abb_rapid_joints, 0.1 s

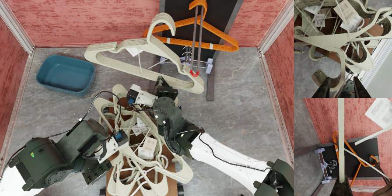R joints 47 92 61 19 41 -67, 401 -43 263, 98 8 -17, 19 -23 96, 4. L joints -49 67 78 -80 5 7, 142 119 248, 16 -34 -93, -84 -53 5, 39. Camera 10 7 913, 45 -1 -89, -1 -100 1
T_ROB_R: MoveAbsJ [46.6,91.6,60.6,18.7,41.4,-67.4], vmax, fine, tool0;
T_ROB_R: g_MoveTo 4.2;
T_ROB_L: MoveAbsJ [-48.5,66.7,78.0,-79.5,5.4,7.3], vmax, fine, tool0;
T_ROB_L: g_MoveTo 39.3;

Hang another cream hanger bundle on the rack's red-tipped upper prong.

T_ROB_R: MoveAbsJ [44.1,92.7,60.9,21.4,38.3,-68.4], vmax, fine, tool0;
T_ROB_R: g_MoveTo 0.0;
T_ROB_L: MoveAbsJ [-49.2,65.8,74.4,-76.2,4.5,6.8], vmax, fine, tool0;
T_ROB_L: g_MoveTo 39.5;
